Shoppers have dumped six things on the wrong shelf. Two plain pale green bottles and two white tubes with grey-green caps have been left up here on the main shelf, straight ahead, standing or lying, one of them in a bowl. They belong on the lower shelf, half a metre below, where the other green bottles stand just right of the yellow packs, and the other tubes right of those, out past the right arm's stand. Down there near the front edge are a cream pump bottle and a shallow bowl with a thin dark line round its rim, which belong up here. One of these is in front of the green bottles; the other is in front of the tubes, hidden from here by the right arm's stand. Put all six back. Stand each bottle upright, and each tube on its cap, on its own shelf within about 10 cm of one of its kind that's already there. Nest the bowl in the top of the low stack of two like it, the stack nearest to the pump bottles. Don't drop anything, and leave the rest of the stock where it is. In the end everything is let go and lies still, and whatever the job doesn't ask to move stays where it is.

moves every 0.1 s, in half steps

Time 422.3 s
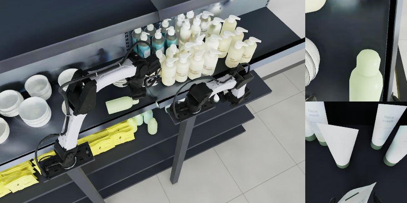C558 R612872508466555576590495544035 L479756426484597520534525409075

R454522505505496518490 L505518498491502500500
R454522505505496518490 L507518499494500499500
R452524504505496518490 L505520498494500499500
R454520503505496518490 L505518498493500501500
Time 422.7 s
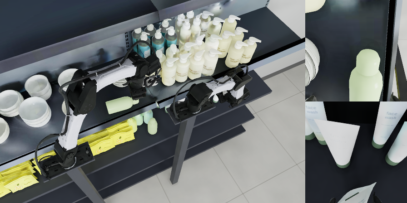C558 R612874508466555576590496544035 L479755426484597520534525409075

R455514502505496518490 L503520497491500500500
R457508502505496518490 L505520498491500500500
R459504503506496516490 L505518498494500499500
R459504503506494516490 L504518500494500499500
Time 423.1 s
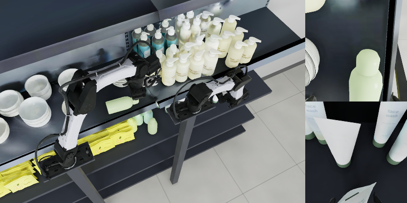C558 R611875508466555576590496543035 L479755426484597520534524409075

R458506501506494516490 L505518498493500501500
R458506501506494516490 L503520497491500500500
R458506501506494516490 L505520498493500501500
R460504501506494516490 L505518498494500499500
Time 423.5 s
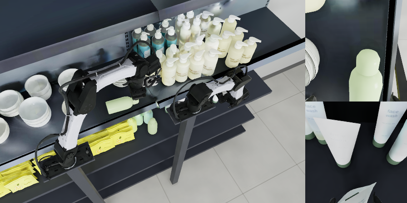C558 R611875508466555576590497543035 L479755426484597520534524409075

R458506501506494516490 L504518500493500501500
R460506501506494516490 L503520497491500500500
R459504503506494516490 L505518498492500498500
R458506501506494516490 L505520498494500499500
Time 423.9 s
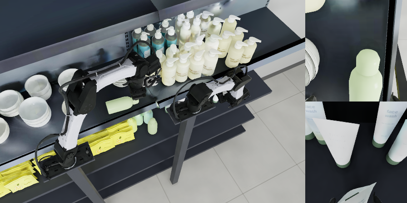C558 R612875509466555576590497543035 L479755426484597520534524409075

R456506500506494516490 L504518500493500501500
R456506500506494516490 L503520497493500501500
R456506500506494516490 L505518498493500501500
R456506500506494516490 L505520498491500500500
R456506500506494516490 L505520498491500500500
R461504500506496516490 L507518499494500499500
